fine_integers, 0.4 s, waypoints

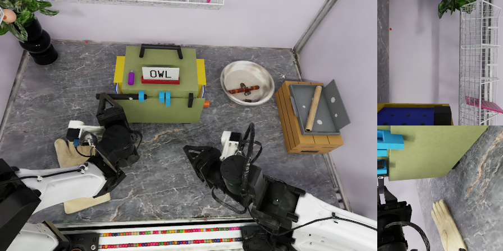R 210 -43 171, 67 60 -44, -27 -36 -89, 30. L 359 184 193, 92 39 -1, 1 0 100, 12. Camera 12 22 734, 44 -10 -89, -5 -99 9
21026,-4341,17113,-19335,7598,-5745,2981,35913,18363,19288,10028,15041,14995,1191

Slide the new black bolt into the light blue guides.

21013,-4336,17124,-19334,7607,-5726,3000,36207,16557,19269,10150,15052,14993,718
